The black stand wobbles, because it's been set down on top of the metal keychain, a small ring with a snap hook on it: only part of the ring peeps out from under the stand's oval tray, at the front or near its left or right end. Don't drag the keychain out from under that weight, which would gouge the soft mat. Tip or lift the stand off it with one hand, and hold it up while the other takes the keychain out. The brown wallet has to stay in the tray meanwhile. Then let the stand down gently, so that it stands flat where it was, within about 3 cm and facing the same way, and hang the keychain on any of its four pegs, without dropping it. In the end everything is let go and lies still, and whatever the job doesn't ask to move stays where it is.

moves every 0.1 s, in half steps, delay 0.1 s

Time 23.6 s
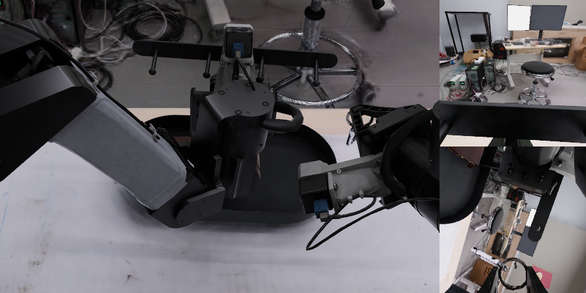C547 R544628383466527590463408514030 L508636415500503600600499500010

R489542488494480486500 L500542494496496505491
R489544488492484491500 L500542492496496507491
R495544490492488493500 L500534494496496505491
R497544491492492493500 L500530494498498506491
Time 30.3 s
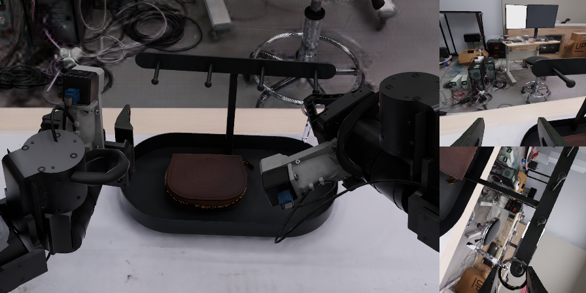C547 R532632390461532586457411514030 L469638397513504599599501487056

hold
R500498506
R500494513
R502494520
R504494522
R506498523
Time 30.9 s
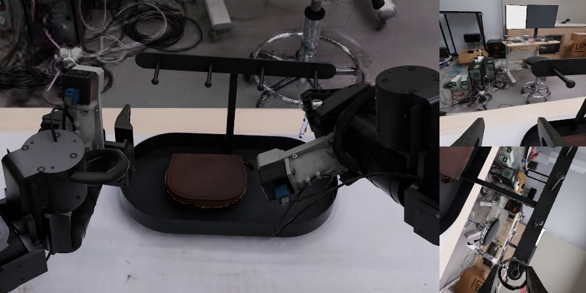C547 R531631392461532586457411514030 L469638397513504599599501487056

R505498525
R505496518
R506496516
R505496518
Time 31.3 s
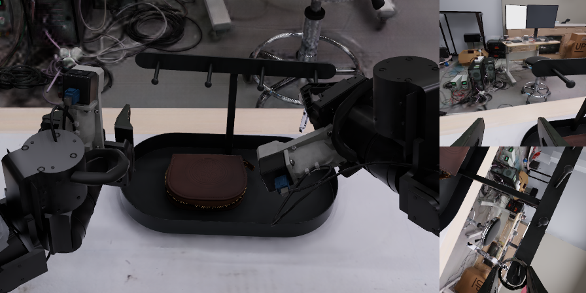C547 R531631395461533586457411515030 L469638397513504599599501487056

R505496518
R505496518
R505494518
R505494518
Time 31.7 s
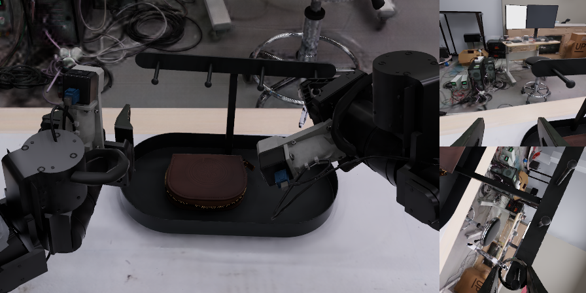C547 R531631397461533586457411515030 L469638397513504599599501487056

R504496514
R506496508
R507496506
R507496506
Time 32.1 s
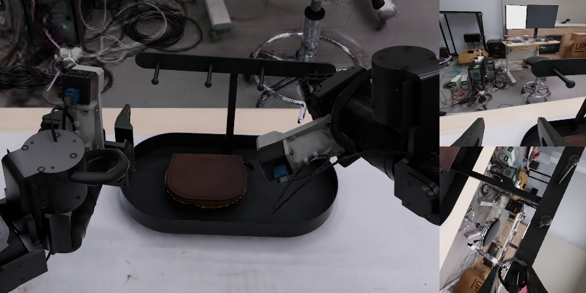C547 R531631398461533586457411515030 L469638397513504599599501487056

R507496506
R507496506
R505498504
hold
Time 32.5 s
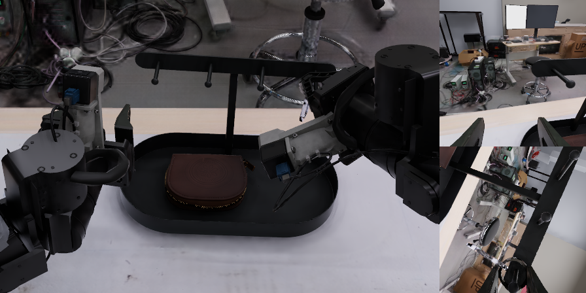C547 R532631399461532586457411514030 L469638397513504599599501487056

hold
hold
hold
R500502500500500500523
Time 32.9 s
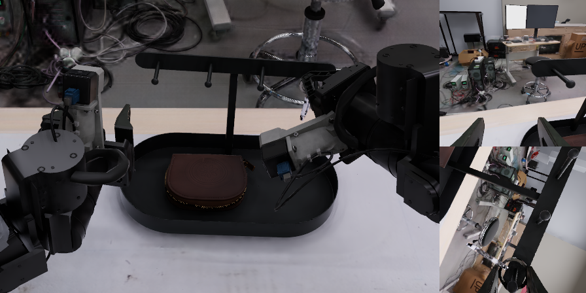C547 R532631399461532586457411514030 L469638397513504599599501487056

R500502500500500500523
R501502498500500500513
hold
hold
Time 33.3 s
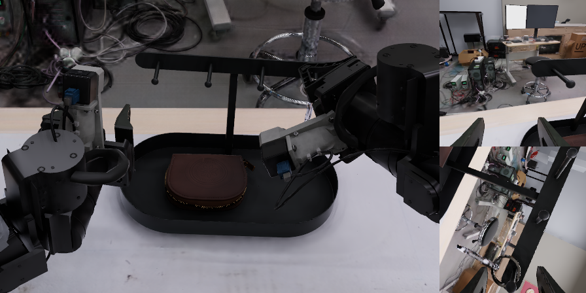C547 R532630399461531586458410513052 L469638397513504599599501487056

hold
R507498483
R514492469
R523486451500500500515
R526490443500500500515
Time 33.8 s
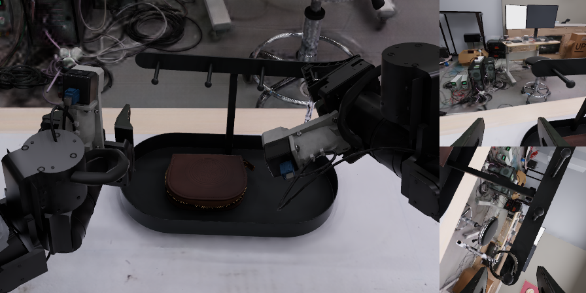C547 R533627396460530587458410512059 L469638397513504599599501487056

R521500450498500499508
R517506457496500499526
R516512461494500498526
R515514465494500498513
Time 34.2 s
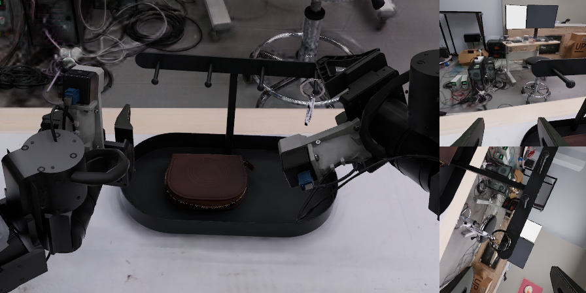C547 R537624389460530587458410512092 L469638397513504599599501487056

R511514470
R508518473
R508520473
R509520476
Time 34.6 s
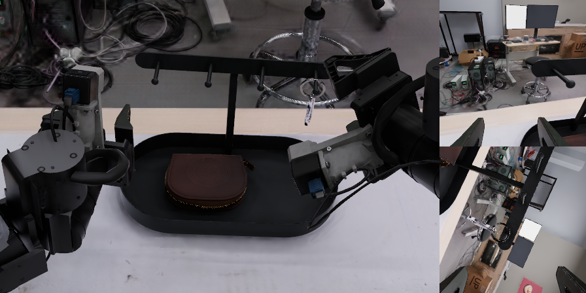C547 R538623386460530587458410512092 L469638397513504599599501487056

R509518476
R506520479
R505522485
R502526488
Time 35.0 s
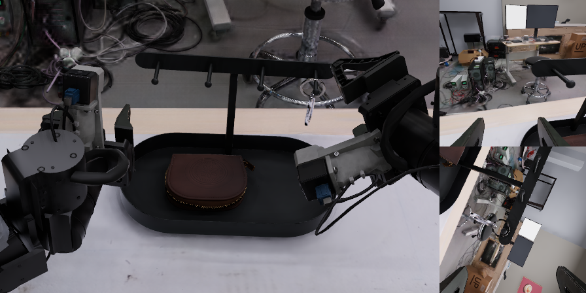C547 R539621384460529587459410511092 L469638397513504599599501487056

R501528490494500498500
R501528490494500498500
R501526490494500498500
R500518492
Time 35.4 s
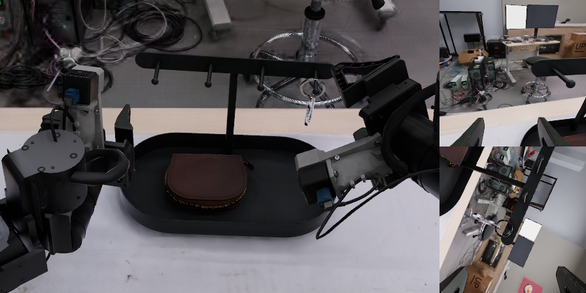C547 R540623383460530587458410512092 L469638397513504599599501487056

R499510496
R501506498
R501504498
hold
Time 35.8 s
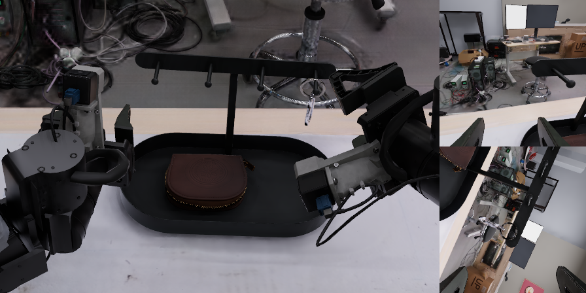C547 R539625383460531586458410513092 L469638397513504599599501487056

hold
hold
hold
hold
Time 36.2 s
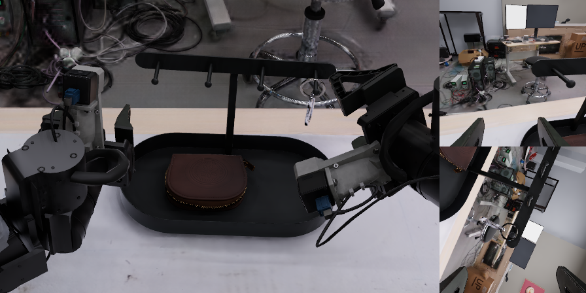C547 R539625383460531586458410513092 L469638397513504599599501487056

hold
hold
hold
hold
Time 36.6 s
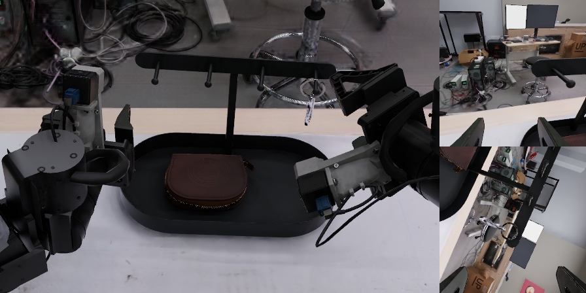C547 R540625383460531586458410513092 L469638397513504599599501487056

hold
hold
hold
hold
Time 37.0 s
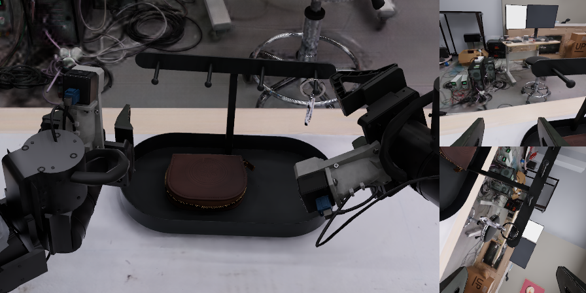C547 R540625383460531586458410513092 L469638397513504599599501487056

done
